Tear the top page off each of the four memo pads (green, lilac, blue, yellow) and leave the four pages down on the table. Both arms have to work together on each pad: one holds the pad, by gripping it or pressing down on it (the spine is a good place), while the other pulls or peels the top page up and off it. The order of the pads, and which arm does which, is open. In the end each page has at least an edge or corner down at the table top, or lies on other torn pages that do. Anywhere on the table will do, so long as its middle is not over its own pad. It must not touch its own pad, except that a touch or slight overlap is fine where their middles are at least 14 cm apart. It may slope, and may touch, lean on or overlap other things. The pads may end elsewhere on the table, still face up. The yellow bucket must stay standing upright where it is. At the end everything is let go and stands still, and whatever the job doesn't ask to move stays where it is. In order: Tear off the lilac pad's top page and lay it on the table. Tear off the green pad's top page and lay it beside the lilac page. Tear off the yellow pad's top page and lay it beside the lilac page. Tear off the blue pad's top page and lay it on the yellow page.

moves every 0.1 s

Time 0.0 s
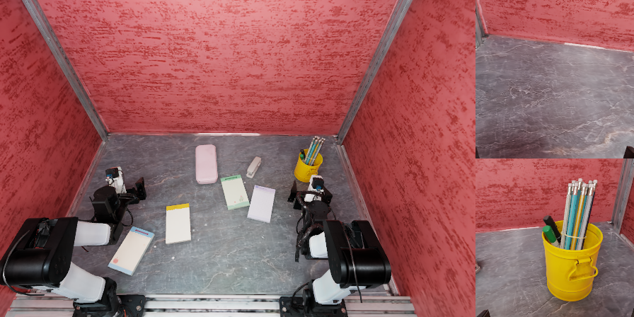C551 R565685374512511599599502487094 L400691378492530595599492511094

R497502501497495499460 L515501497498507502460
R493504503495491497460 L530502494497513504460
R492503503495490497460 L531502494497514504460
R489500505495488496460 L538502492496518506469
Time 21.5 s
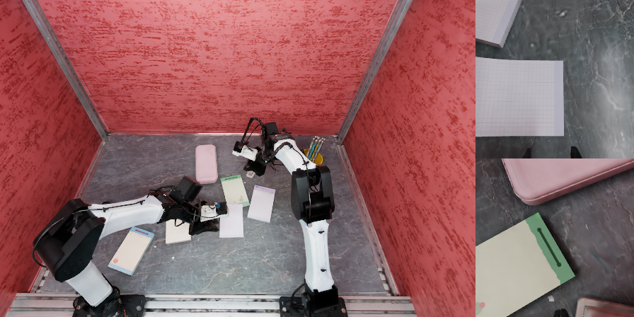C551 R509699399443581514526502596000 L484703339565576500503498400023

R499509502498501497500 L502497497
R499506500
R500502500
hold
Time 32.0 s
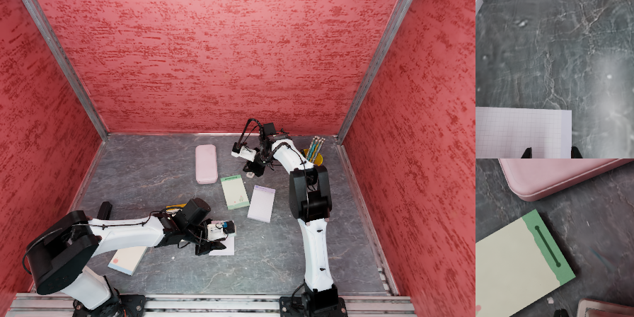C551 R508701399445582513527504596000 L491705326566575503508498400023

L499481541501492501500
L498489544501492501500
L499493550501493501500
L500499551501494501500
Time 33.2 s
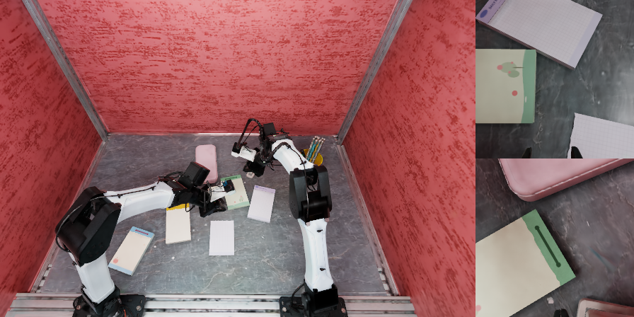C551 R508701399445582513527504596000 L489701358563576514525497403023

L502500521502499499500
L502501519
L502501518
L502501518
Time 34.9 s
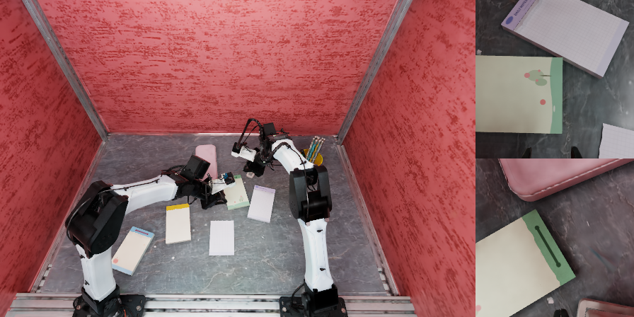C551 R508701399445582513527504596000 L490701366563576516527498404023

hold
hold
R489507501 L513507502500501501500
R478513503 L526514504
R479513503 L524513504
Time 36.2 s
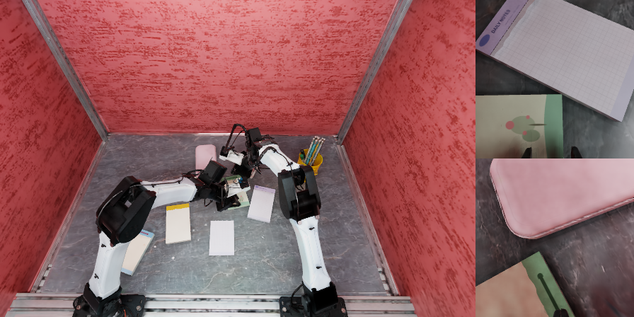C551 R496708401442580513525503597000 L503712369564575514523498403023

R503521500499502497500 L504507500
R504522499498502497500 L503508500
R504523498498502497500 L502511499
R505522498498501497500 L500514497
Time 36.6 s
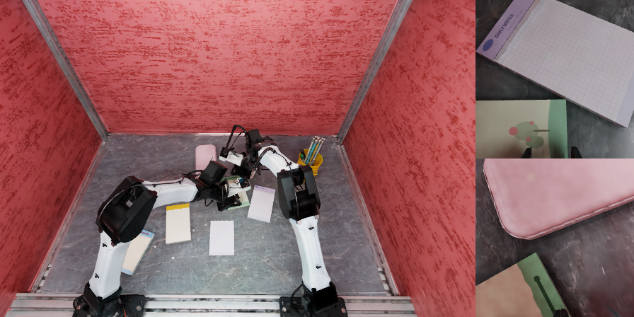C551 R496710401442580513525502597000 L504712370565574515523499403023

R506522497498501497500 L499514496
R507522497498501497500 L497514495
R507522496498501497500 L496516493499499503500
R507520497498501497500 L495517492498499503500
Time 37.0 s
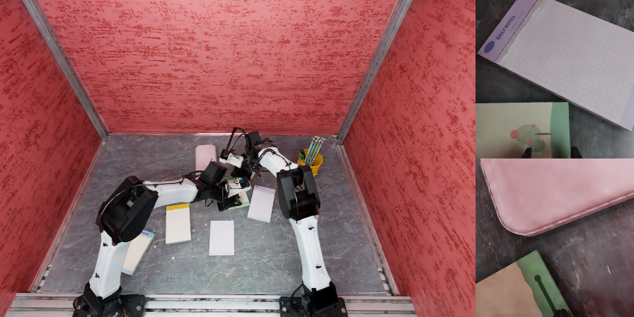C551 R496712401442580513525502597000 L504713370566574516523500403023

R507517498498502497500 L495516493498499503500
R506515499498502497500 L496514494498498503500
R506515498498501497500 L496513494498498503500
R507515498498501497500 L496513493498499503500
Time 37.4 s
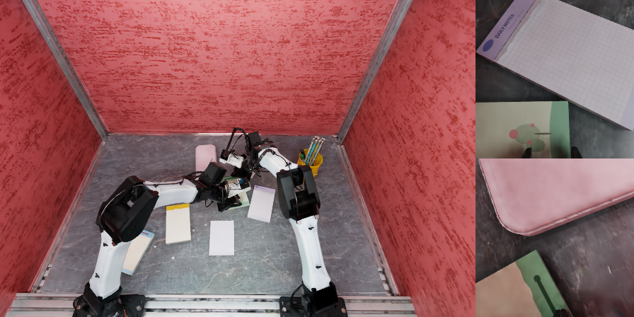C551 R496712401442580513525502597000 L504714370566573516523500403023

R507515498498501497500 L496514493497499504500
R506514498498501497500 L497512494498499503500
R505510499498501497500 L498508496498499503500
R505508499499501498500 L498507496498499502500
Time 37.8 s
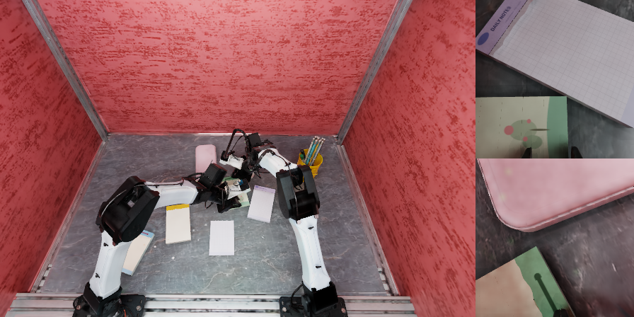C551 R496714400443581513525503597000 L503715369565574516524500403023

R505508499 L497507496498499502500
R504508499 L497507496498499502500
R503507498 L497507496498499502500
R503507498 L497506496498500502500
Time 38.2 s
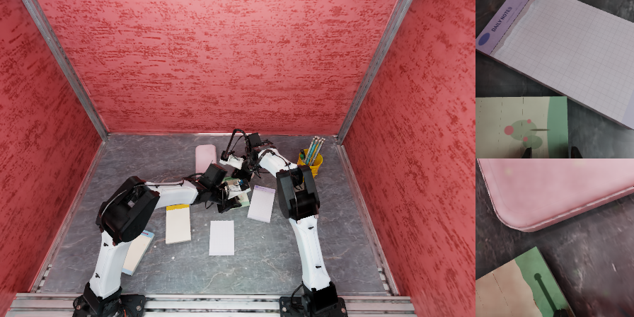C551 R496714400443581513525503597000 L504715369565574517524500403023

R503507498 L497506496498500502500
R503507498 L497506496498500503500
R503507498 L497507495498500503500
R503507498 L497506496498500502476
R503507498 L497506495498500502476
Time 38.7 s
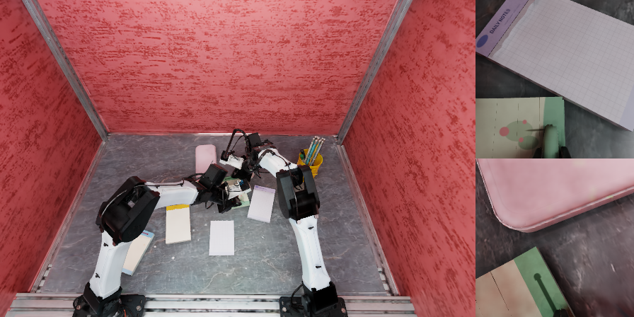C551 R496714401443581513526502597000 L504715369566574516524500403009

R503508498 L496507496498500503490
R503507498498501498500 L495506497498500503492
R503507498498501498500 L495506497498500502492
R503507498498501498500 L496505497498500502492
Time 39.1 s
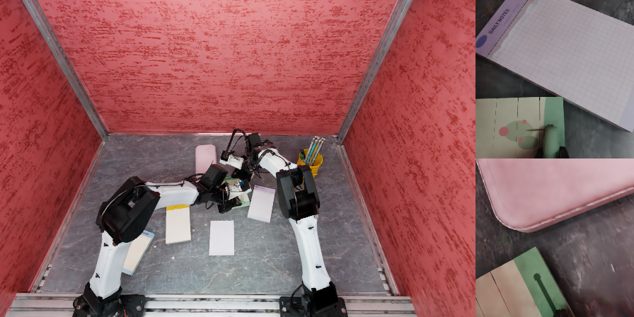C551 R496714401443581513526502597000 L504715369565574517524500403008

R503507498 L496505498
R503507498 L496505498
R503507498 L496505498
R503507498 L496505498
R503507498 L496505498
R503507498 L496505498
R503507498 L496505498
R503507498 L496505498
R505511496 L496493501
R507514494 L496481504
R507514494 L496469506
R507513494498501497500 L498457508
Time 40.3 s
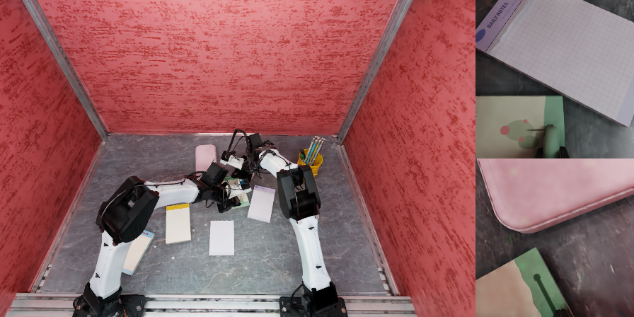C551 R496714401441579514525502597000 L503714368562577514525497403008

R507513494497501496500 L498444508
R507513494497501495500 L499433507503501496492
R507513494497501495500 L494423505506501494492
R507513494497501495500 L497429506507501493492
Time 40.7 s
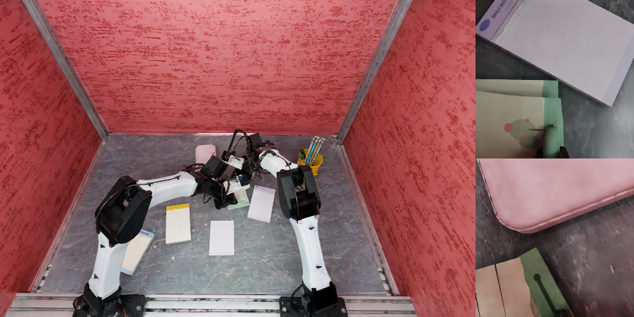C551 R496714401440579514525502597000 L499707367557581510526493404008

R508513494497501495500 L495427504508502492492
R508513494497501495500 L498438506508502491492
R508513494497501495500 L487448503508502491492
R507513494497501495500 L478454504510502490492
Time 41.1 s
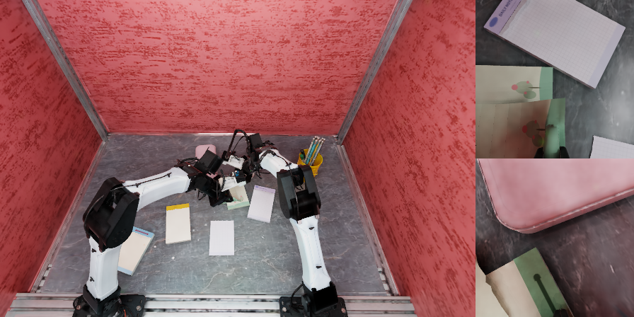C551 R496714401440579514525502597000 L494701365556583509526492404008

R507513494497501495500 L471460501510502489492
R506511495497501495500 L473468497510503489492
R505508497497501495500 L479475495511504488492
R504506498497501495500 L483479495512504487492
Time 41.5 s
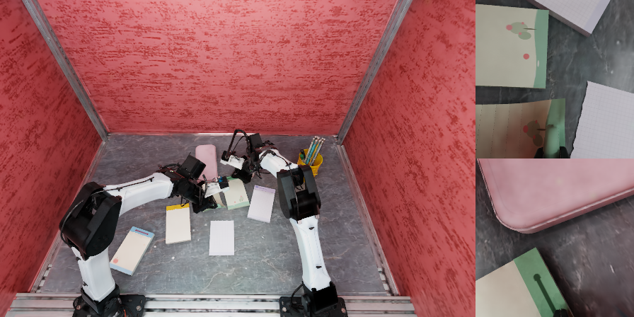C551 R496714401441579514525502597000 L480704358554584507528490405008

R501492496497500496500 L493484494513504487492
R498478494498499498500 L502486494515504487492
R496467493498498500500 L510486496515504486492
R493465494500497501500 L515479504516503486492
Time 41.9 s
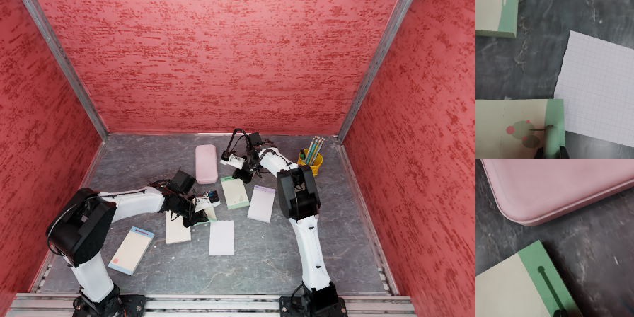C551 R497713400444582511526505596000 L473713350553584505528488405008

R487463493502496503500 L519476507516503486492
R483465489503496504500 L522474509516503486492
R480465487503496505500 L520475508514502487492
R481463487504496505500 L519475509513501487492
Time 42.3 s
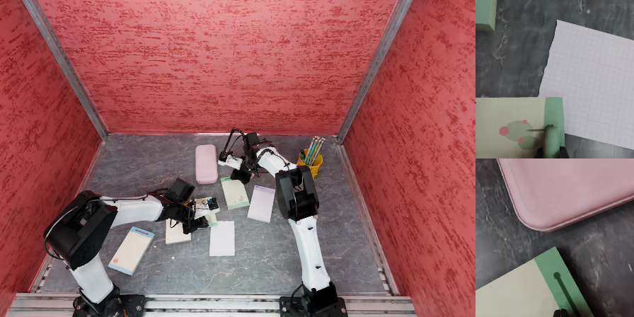C551 R495713397444583508524507597000 L473716347556582508526492404008

R483460491505497506500 L517477508511501489492
R485458494505498506500 L515479507510501490492
R485458496506498507500 L514480507509501491492
R485459496505498507500 L513482505508501492492
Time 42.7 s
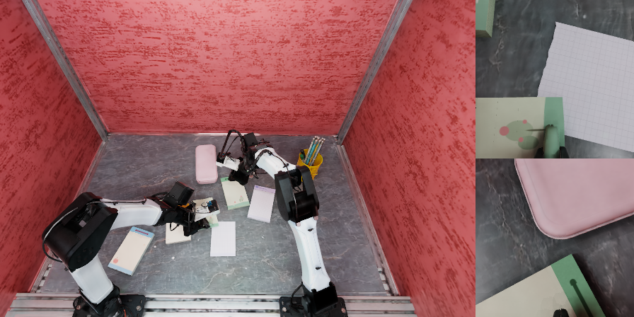C551 R493711395444582507523507597000 L474716346559580511526495404008

R484460495505498507500 L512484503507501493492
R484460495505498507500 L511486502507501493492
R485461496505498507500 L510486503506501494492
R487461497505498507500 L509484505505501494492
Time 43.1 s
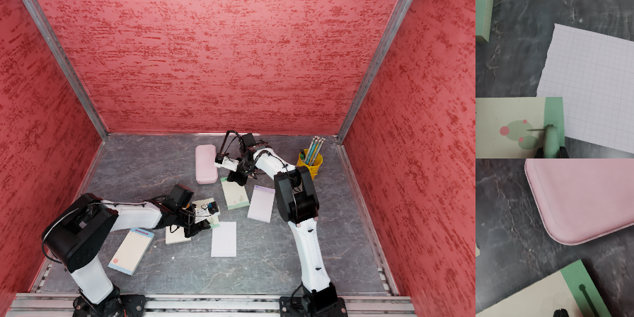C551 R492710393444582507522507597000 L475717345560579513525496403008

R489462499505498507500 L509484505505501495492
R489463499505498506500 L508484504504501495492
R489463499505498506500 L508485504504501495492
R489463499505498506500 L508485504504501495492
R490465499505498506500 L508485504504501495492
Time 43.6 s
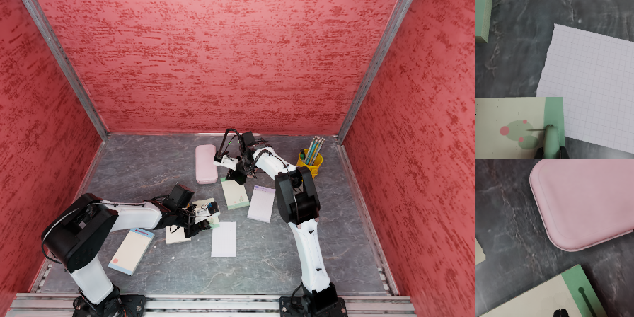C551 R491706393442581509521505598000 L475716345561579513525496403008

R493474499503499505500 L508486505504501495492
R496487500501499503500 L507486506504500496492
L506487507504500496492
R500504501 L506489506503500496492
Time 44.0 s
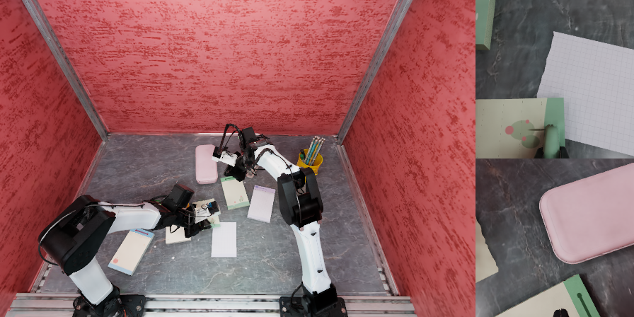C551 R489700393438578510520503598000 L476714345562577514525498403008

R501504501 L505493505502501497492
R501505501 L504496504
R501506501 L502497503
R501506501 L502497504
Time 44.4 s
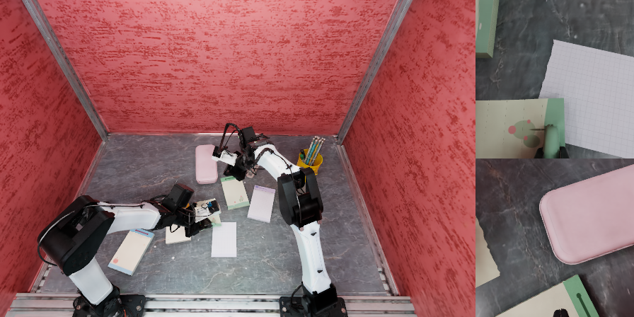C551 R489699393438578510520503598000 L477713345563576514524498403008

R501506501 L501498504
R501508500 L501498503
R501508500
R501507500
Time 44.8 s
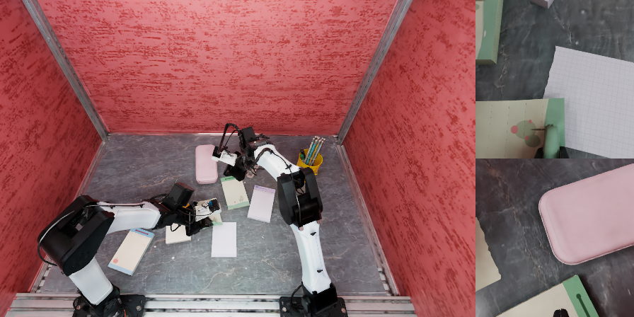C551 R489700393439578509520504598000 L478713346564575515524498403008

R501504500 L500502500
L499502499
L499502499
L499502499
L499502499
L499502499
R491500490501499501500 L496488498500500501516
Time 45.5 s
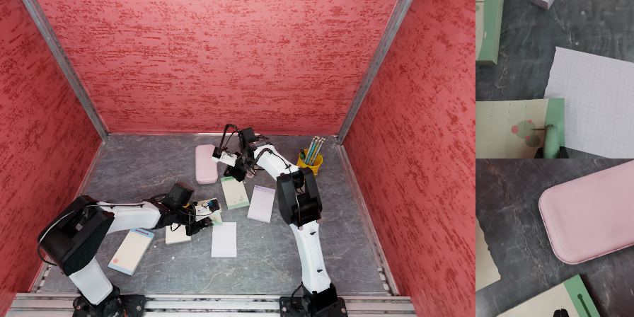C551 R489701393439578509520504598000 L478712346564575514524498403009

R480500481501498502500 L492473496500501501516
R478499478501498502500 L492469497500501500513
R472488477503497504500 L481467494
R470477480506498506500 L470475489
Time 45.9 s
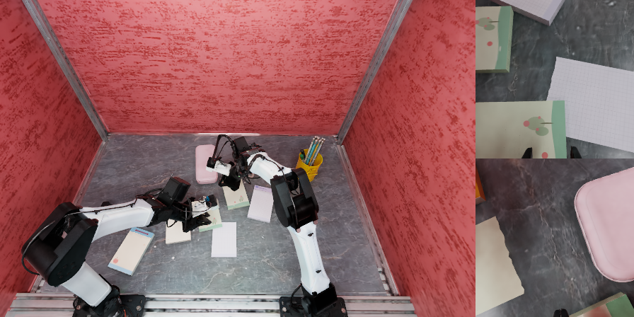C551 R483707385439579503517509598000 L475703346565574516523501403022

R475474485507499506500 L466484485498501502500
R474475484507499506500 L461494479497502502500
R473478483506499506500 L458503474496503503500
R474482481505499506500 L455508472495503502500
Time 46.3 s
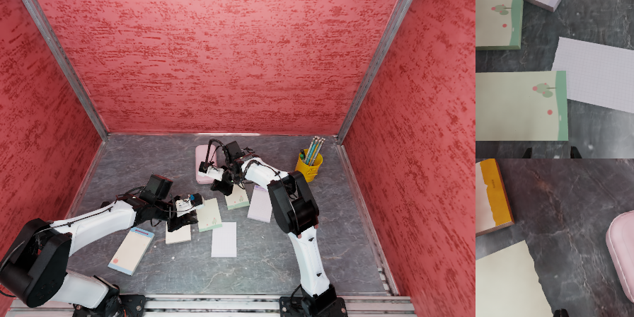C551 R475706378436577503514508599000 L464698344565574517524501403022

R473482481505499506500 L455507472496504502500
R473481482506499506500 L457506472497504501500
R474480484506499506500 L460506472497505501500
R481479490506500505500 L471506475497505500500
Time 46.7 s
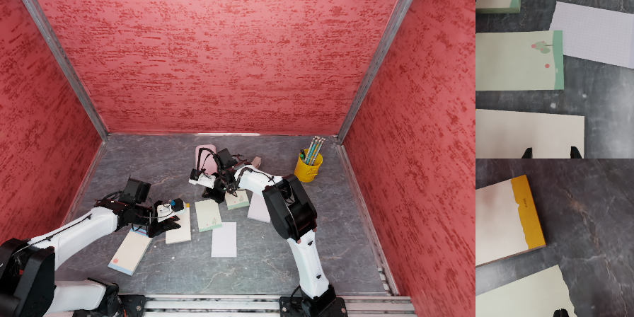C551 R468706371434575501510508599000 L450699339564575517524502403022

R484479493506500505500 L477506476496505500500
R487480494506501504500 L480507477496505500500
R488481494505501504500 L480506478496504500500
R488482493505500503500 L483505480496503499500
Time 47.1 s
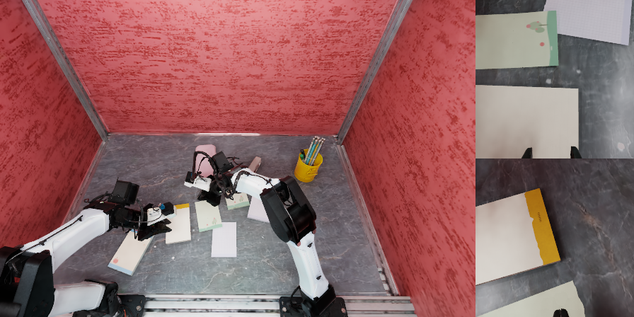C551 R464706368433574501509508599000 L443699336564576515521502402022

R489482495505500503500 L486505481496503499500
R492482497505501503500 L489505482496503499500
R493483497505501503500 L491505482496502499500
R493483497505501503500 L492504483496502499500
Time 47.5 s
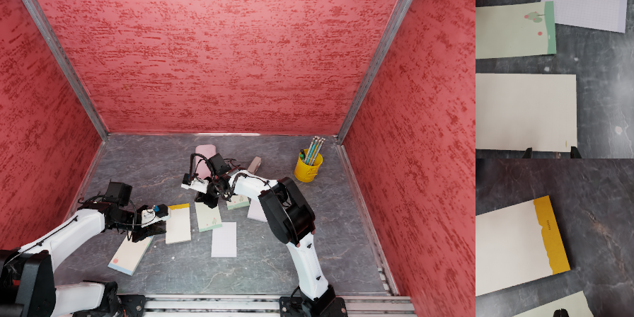C551 R462706366432573500509508599000 L439699335564575515520502402022

R493482498506501503500 L492504483496501499500
R493482498506501503500 L492504484496501499500
R495481499506501503500 L495503485496501498500
R496481501505501503500 L498503486496501498500
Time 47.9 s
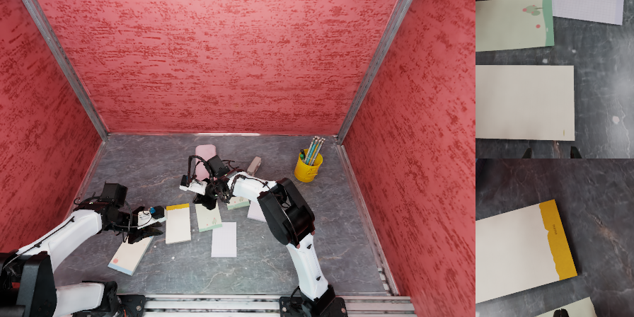C551 R461706364432573500508507599000 L437699334564576515519503402022

R497482502505501502500 L500503487496501498500
R498482503505501502500 L501504487496500499500
R498482503505501502500 L500504488496500499500
R498482502505501502500 L500504488496500499500
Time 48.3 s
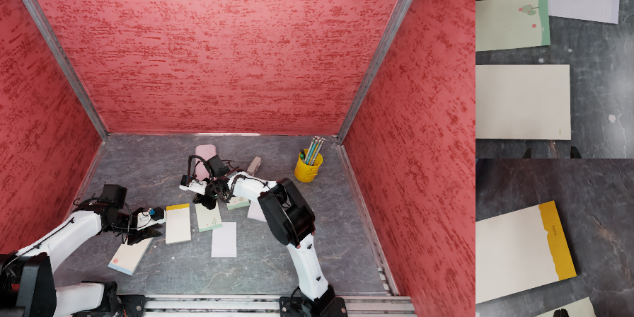C551 R461705365431573501508507599000 L437700333564575514518502402022

R498484502505501502500 L500502491496500499500
R498489501503501502500 L500501494497500499500
R499497500 L500500497
R501504500
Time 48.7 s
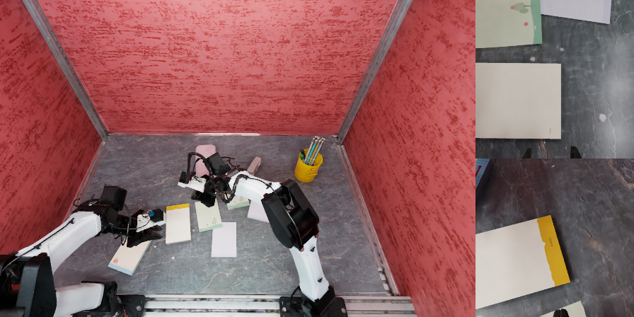C551 R460700365430571504509503600000 L437700331565575511518499402022

R501506499
R500504500
R500503500
R500502500
R500503500
R500502500
R500503500
R500502500
R500502500
R500502500
R500502500
R500502500
R500502500
R500502500
R500502500
R487509500 L512509502
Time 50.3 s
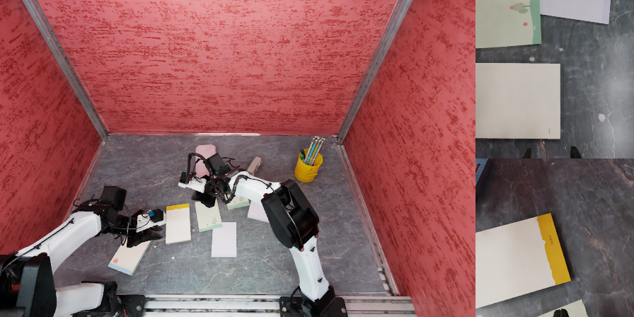C551 R460701365430571504509503600000 L437700331565575511518499402022

R474516500500499499500 L524517504
R464520500 L532523506
R463518501 L530523511500499501500
R473509503 L520517516502496501500
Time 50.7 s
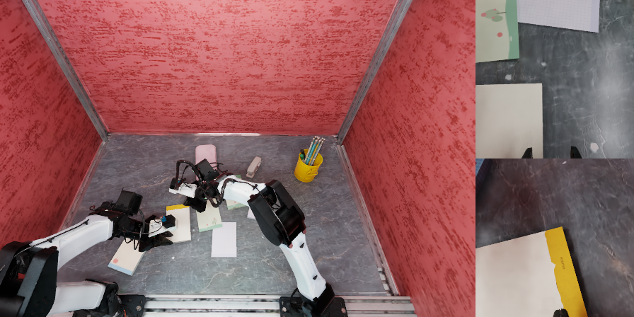C551 R450708363431573501507505600000 L446707329566575506514495401022

R482507507502502502500 L513516517503495501500
R488507509503502502500 L508516514504496502500
R490510508502501501500 L507518511503497502500
R492508506 L505513510503497502500
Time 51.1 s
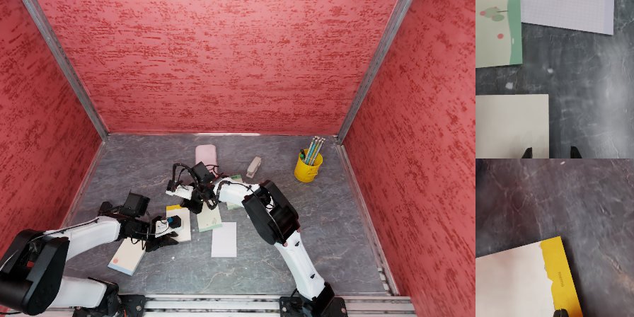C551 R447712364431572501507505600000 L449712330566574507515496401022

R493505505 L503510510503497502500
R494502504503501501500 L502508509503498502500
R495502505503501502500 L501509507502498502500
R495504504 L500511505
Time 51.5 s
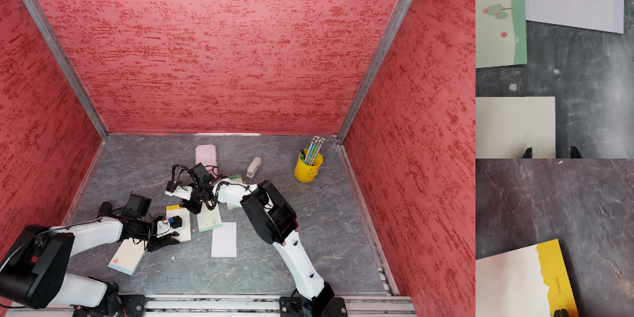C551 R446713365430572503507504600000 L449714332567574509516497401023

R498508502 L499510504
R501510500 L499510504
R503512499 L498509504
R504512499 L497509503
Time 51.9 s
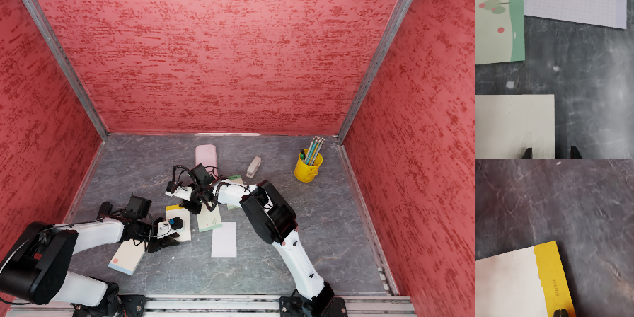C551 R446714365429571503508503600000 L449715332567574509516498401023

R503510499 L497508503
R503509500 L498508502500499503500
R503509499 L497508502500499503500
R503509499 L497508501500499503500
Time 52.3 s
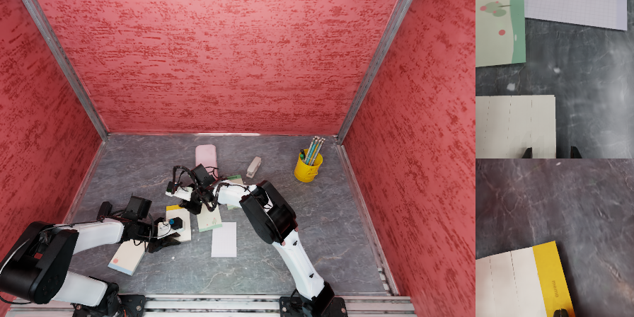C551 R446714365429570504507502600000 L450715332568573510516498401023

R503509499 L497508501499499504500
R503509499 L497508501499499504500
R504509499 L496508501499499504500
R504509498 L496508501499499504500
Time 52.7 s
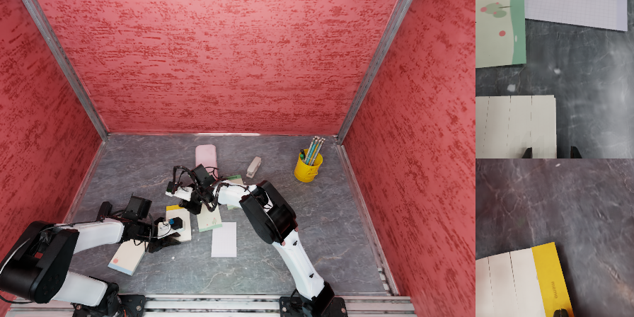C551 R446714365428570504507502600000 L450715332568573510516498401023

R504508498 L496508501499499504500
R504508498498501497500 L496508501499499504500
R504508498498501497500 L496508501499498504500
R504508498498501497500 L496508501499498504500
R504508498498501497500 L496508500499498504500
R504508498498500497500 L496508501499498504500
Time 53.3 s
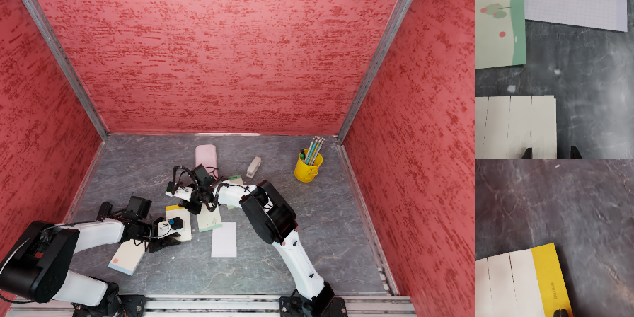C551 R446714365428569504507501600000 L450715332568573510516499401023

R504508498498500497500 L496508501499498504477
R504507498498500497500 L496508501499498504477
R504507498 L496508498498499504491
R503507498 L496507497498499504492
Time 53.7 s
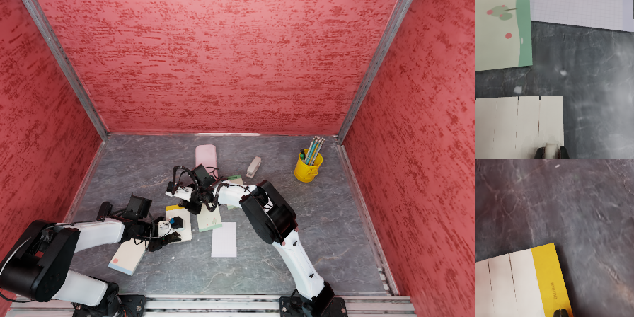C551 R446714365428569504507501600000 L450715333568572512516501401008

R503507498 L496507497498499504492
R503506498 L496507497498499504492
R503506498 L496506497498499503492
R503506498 L496506497498499503492
R503507498 L496507497498499503492
R503506498 L496507497498499504492
R503507498 L496507497498499504492
R503506498 L496507497498499504492
R503507498 L496506498498499503492
R503507498 L496506498498499503492
R506510497 L496495500497499503492
R508513496 L497484502497499504492
R508514496498500498500 L497473504498499504492
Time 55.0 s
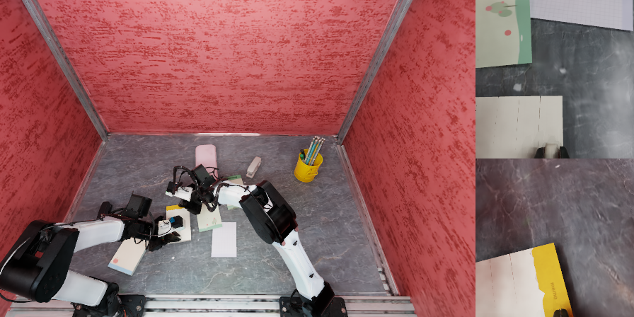C551 R446714365428569504507501600000 L449714333566575510517498401008

R508513495498500497500 L498463507
R508513496498501496500 L499455507
R509513496498501496500 L498452505
R509513495498501496500 L497450498
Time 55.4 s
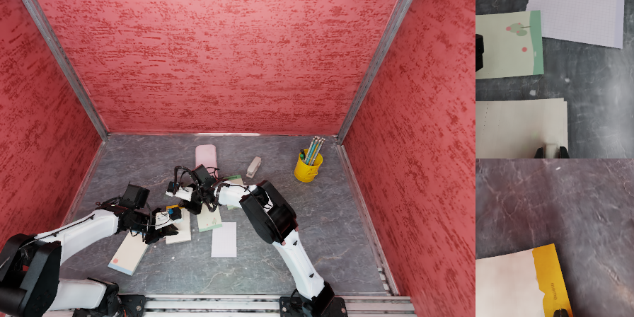C551 R446714365427568504507501600000 L449703335565576510518498402008

R509513495498501496500 L498449492500502499492
R508513496498501495500 L499462491
R508513496498501495500 L513475481498505499492
R508513496498501495500 L526485475498508499492
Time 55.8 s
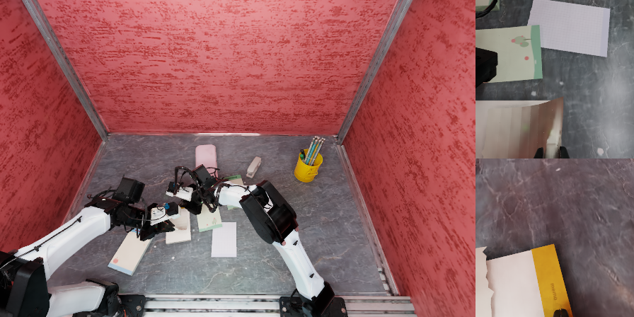C551 R446714365426568504507501600000 L449694332564577508515498401008

R508513496498501495500 L532485479500509498492
R506510497498501495500 L534489482502508497492
R505508497498501495500 L535495485502506497492
R503505498498501495500 L537497486503506497492
